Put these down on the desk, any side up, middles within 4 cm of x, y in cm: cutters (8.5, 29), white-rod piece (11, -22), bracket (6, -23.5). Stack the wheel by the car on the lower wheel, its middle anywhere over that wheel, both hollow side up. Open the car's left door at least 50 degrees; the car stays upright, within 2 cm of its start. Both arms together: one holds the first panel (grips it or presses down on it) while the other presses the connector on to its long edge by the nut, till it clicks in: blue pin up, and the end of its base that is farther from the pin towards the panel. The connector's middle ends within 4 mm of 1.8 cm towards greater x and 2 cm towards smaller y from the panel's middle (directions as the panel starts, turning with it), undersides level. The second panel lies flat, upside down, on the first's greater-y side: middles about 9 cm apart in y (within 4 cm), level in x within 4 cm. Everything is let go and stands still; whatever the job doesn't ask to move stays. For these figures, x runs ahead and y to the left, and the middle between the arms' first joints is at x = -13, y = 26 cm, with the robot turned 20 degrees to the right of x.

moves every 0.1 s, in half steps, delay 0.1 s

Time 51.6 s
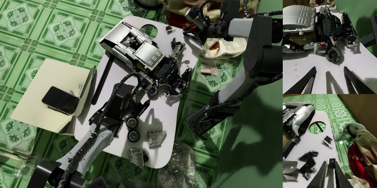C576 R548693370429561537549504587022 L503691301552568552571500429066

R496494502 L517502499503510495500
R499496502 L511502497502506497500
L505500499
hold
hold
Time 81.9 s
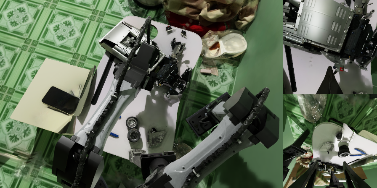C576 R512676243496595531400498494060 L502683313512594530593500463000

R509496505505498496500 L493452491505504496500
R505498503 L493454489
L492454486
L494456487
L495466488
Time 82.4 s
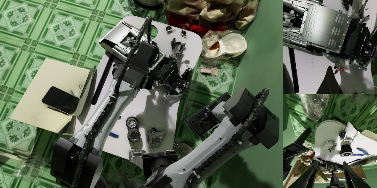C576 R514676244498594533400500493060 L501680314513593533592501461000

L497484489
L501500491
L501508494
L503506499
L503504502
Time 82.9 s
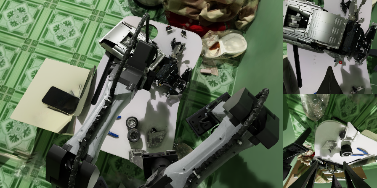C576 R514676244498594533400500493060 L500676313514593533592500461000

L503504502
L502504504
L502504504
L502504504
L501504503
L501502503
L501504503
L501502503
L501502503
L498518503
L496536502
L498554499
L499568495
L506550490499496502500
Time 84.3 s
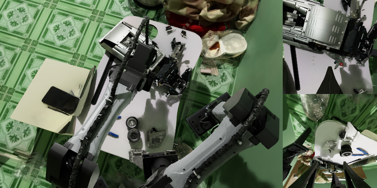C576 R514676244498594533400500493060 L500680313514593533592500461000

L514530488500492500500
L517518482500484500500
L519512476500478500500
L518510473501472503500
L516506472501468503500
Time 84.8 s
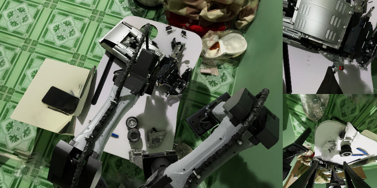C576 R513676244498594533400500493060 L502685310513593533594499467000

L519500476502466501500
L522500474500466500500
L523502477500468500500
L525500482500470500500
L515500490502476501500
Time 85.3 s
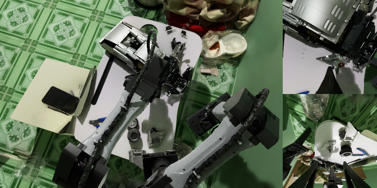C576 R514676244498594533400500493060 L506685306506594535599499485000

L506500497501484503500
L488496497501490505500
L480488495501496505500
L477460496501498505514
L481432493501500505510
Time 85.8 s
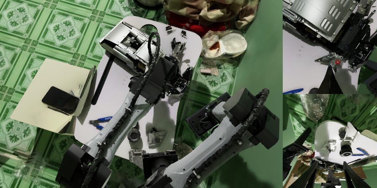C576 R514676244498594533400500493060 L509685305506593535600498491001

L482410494501500505540
L485398498502500504533
L482414492501500505535
L479436485499500506517
L476462481498500508509
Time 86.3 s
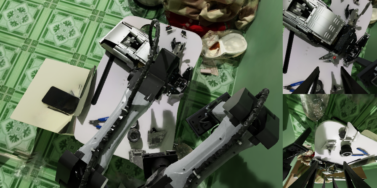C576 R514676244498594533400500493060 L509672307506593536600497490055

L480474483499500506500
L481476489
L483474493
L485474494
L487474495
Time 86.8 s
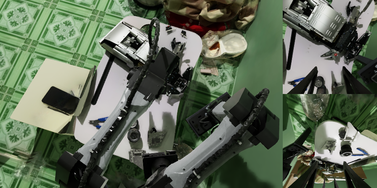C576 R514676244498594533400500493060 L508671305505594534600499490060

L489476496
L490482497
L494492499
L496502500
L497508501
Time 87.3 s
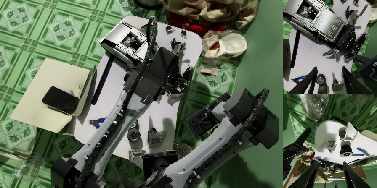C576 R514676244498594533400500493060 L506667305504593536600499490060

L500508500
L500508500
L500506500
L500506500
L500506500
L502506501
L500506500
L500506500
L500506500
L502506501
L503506499
L503506499
L503506499
L503506499
L501506498
L500506500
L502504501
L502502501
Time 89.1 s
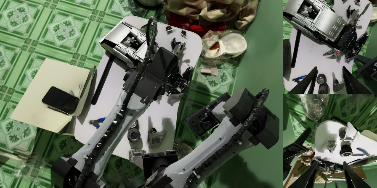C576 R514676244498594533400500493060 L506668305504593536600500490060

done
